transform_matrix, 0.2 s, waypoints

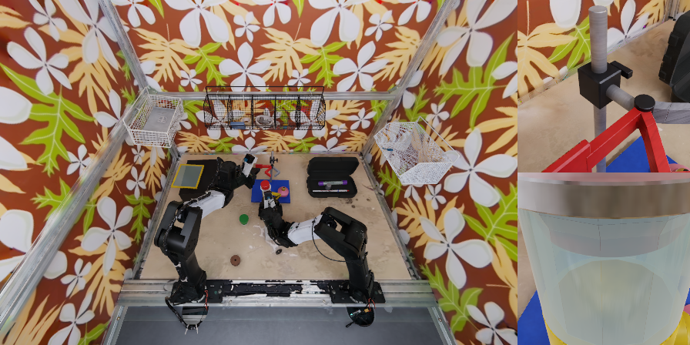R 367 26 88, 96 12 -25, 15 -98 10, 40. L 458 71 192, 66 -71 -26, -73 -68 -1, 0. Camera -125 60 896, 63 1 -78, 0 -100 -1
right matrix: 0.232 0.151 0.961 0.367 0.136 -0.983 0.121 0.026 0.963 0.102 -0.248 0.088; gripper: 0.040
left matrix: 0.171 -0.731 0.660 0.458 -0.192 -0.682 -0.706 0.071 0.966 -0.006 -0.257 0.192; gripper: 0.000

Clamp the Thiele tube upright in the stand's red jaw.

right matrix: 0.161 0.103 0.982 0.373 0.010 -0.995 0.103 0.026 0.987 -0.007 -0.161 0.120; gripper: 0.028
left matrix: 0.171 -0.732 0.659 0.458 -0.191 -0.681 -0.707 0.071 0.967 -0.005 -0.256 0.192
